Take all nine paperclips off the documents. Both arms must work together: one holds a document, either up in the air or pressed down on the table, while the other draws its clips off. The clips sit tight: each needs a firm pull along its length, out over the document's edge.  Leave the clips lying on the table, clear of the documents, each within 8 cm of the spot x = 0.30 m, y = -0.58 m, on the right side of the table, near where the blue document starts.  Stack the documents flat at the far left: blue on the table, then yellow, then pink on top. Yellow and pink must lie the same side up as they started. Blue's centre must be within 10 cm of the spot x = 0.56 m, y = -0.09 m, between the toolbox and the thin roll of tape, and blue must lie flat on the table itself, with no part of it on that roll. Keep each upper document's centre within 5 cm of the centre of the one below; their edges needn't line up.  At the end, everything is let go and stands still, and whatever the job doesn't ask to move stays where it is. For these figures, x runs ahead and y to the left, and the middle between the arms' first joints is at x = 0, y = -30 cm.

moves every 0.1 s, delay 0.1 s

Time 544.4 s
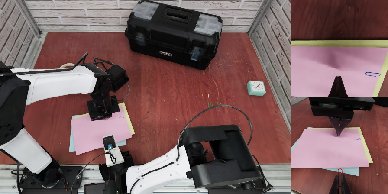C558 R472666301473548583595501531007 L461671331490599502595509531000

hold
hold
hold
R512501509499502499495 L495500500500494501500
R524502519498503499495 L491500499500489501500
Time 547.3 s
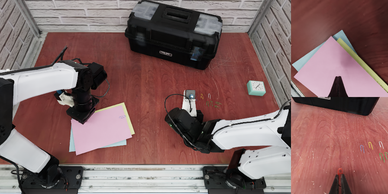C558 R540668342505556582600499494007 L441669327481598489540518590000

R521502515497498502495 L479504481496477507500
R517502512498498502495 L482504482496480506500
R517504511498497502495 L486504484496486505500
R519506512498498502495 L491504487496492504500
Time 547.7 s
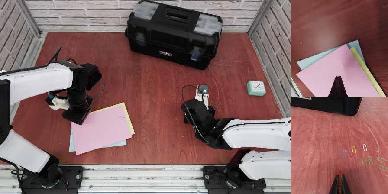C558 R550669346509558581599498490007 L438669325480597486524519595000

R514505511498498502495 L492504487496495503500
R506509510499496503495 L492504488496496503500
R500513510500494503495 L493504488495496503500
R500519509500495503495 L494504490496497503500
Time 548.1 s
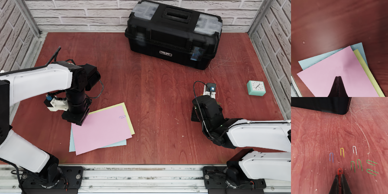C558 R558673348513560579599497486007 L437669324480597484521520596000

R496519509501495503495 L496502494497498502500
R489508510504494505495 L497503496
R489506505502494504495 L499502498
R491505501500495503514 L500502499
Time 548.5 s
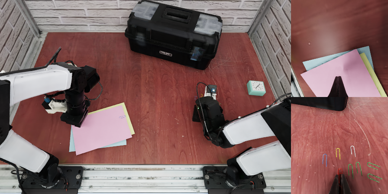C558 R560676350513558580599498486007 L436670323479596482518522596000

R491504500498495503500
R491501500498495503509
R493498500499496502500
R490491500499497502500
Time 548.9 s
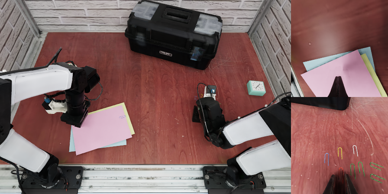C558 R559676350510559580599499488018 L436670322478596481518523596000

R488486499499497502500
R481482501498495502500
R475481502499493502500
R467487505498486501500
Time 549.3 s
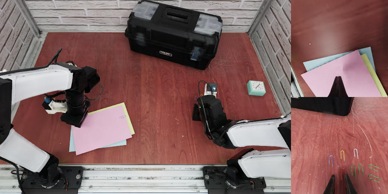C558 R556670350507558581600501491018 L436670322478596481518523596000

R464494505498480501500
R457498507498474501500
R448499508499470503500
R442496510501468504500
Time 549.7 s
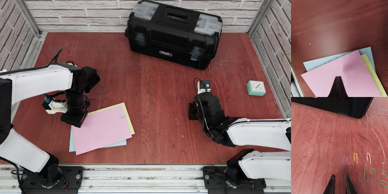C558 R547671350492562578599499512018 L436670322478596481518523596000

R439492510504467506500
R437489508505466507500
R437488506505465508500
R436487504505465508500
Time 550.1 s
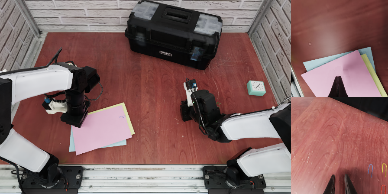C558 R536672351473562573594501534018 L436670322478596481518523596000

R437487502505465508500
R438488498505464508500
R439489495505464508500
R440490492505464508500
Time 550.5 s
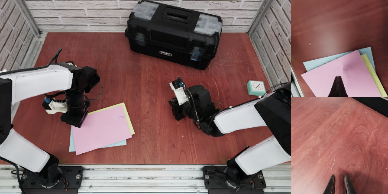C558 R523672351451560563580504559018 L436670322478596481518523596000

R441490490505464507500
R443489488505464507500
R445490486504464507500
R447492482503464507500
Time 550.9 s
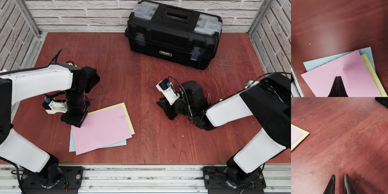C558 R510671350433557548560504580018 L436670322478596481518523596000

R450495479502464506500
R453498475501464506504
R456499473500464505500
R458500471500464505500
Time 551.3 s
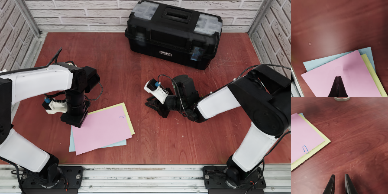C558 R498670347420554528535503594021 L436670322478596481518523596000

R461501470499464505500
R471501474498472504500
R476502474498474504500
R479502473497475503500
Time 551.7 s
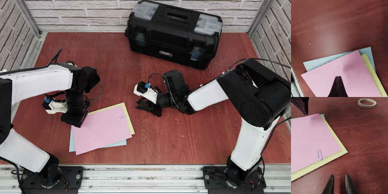C558 R491670343415552509512501599021 L436670322478596481518523596000

R478503475497476503500
R481502477497480503500
R485503478496482503500
R486503478496483503500
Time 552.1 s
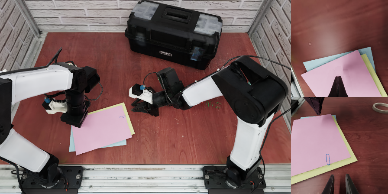C558 R487670340414552497497500600021 L436670322478596481518523596000

R485502480496483503500
R485502480496483504500
R485502480496483504500
R488502480496485503500
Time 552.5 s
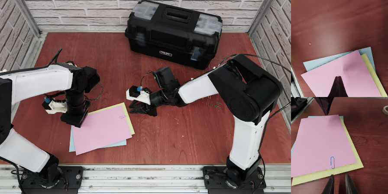C558 R484671339415551488486500599021 L436670322478596481518523596000

R490501482495487503500
R492501483495490503500
R493501486495492503500
R493501486495493503500
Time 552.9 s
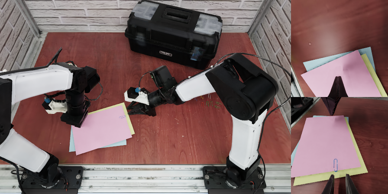C558 R483671337416552484481499598021 L436670322478596481518523596000

R493501487495493503500
R493501487495493503500
R494500489495494503500
R496499493497496502500
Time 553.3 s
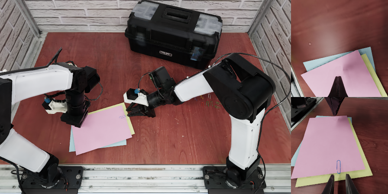C558 R482672335416550479477503597021 L436670322478596481518523596000

R498497496498498502500
R499498499
hold
hold
